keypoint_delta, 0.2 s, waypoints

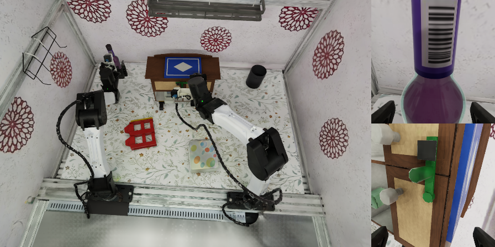R 57 728 576, -8 47 88, -5 -88 47, 93. L -376 837 804, -9 7 99, 100 0 9, 84. Camera 935, 1 89 46, 100 -1 0

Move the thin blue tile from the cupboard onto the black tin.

R499500502501500500503500500 L500494496505500500495500500
